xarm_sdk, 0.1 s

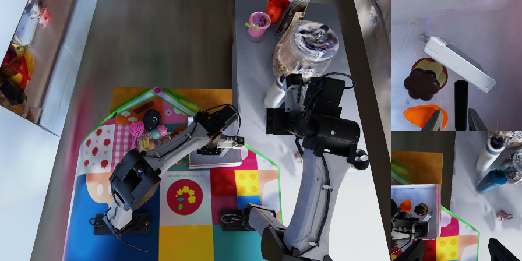R 281 -277 303, 49 0 -87, 0 -100 0, 71. L 263 -105 60, -1 -16 -99, -100 6 0, 29. Camera 43 -26 889, 33 -2 -94, -2 -100 1
right.set_servo_cartesian([280.9, -277.1, 303.4, 179.7, -29.2, 0.3])
right.set_gripper_position(659)
left.set_servo_cartesian([262.7, -105.0, 60.3, 179.9, -9.4, -93.4])
left.set_gripper_position(271)

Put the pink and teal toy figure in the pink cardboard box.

right.set_servo_cartesian([281.1, -277.0, 303.4, 179.7, -29.1, 0.3])
left.set_servo_cartesian([258.7, -94.4, 107.4, 179.8, -9.9, -84.0])
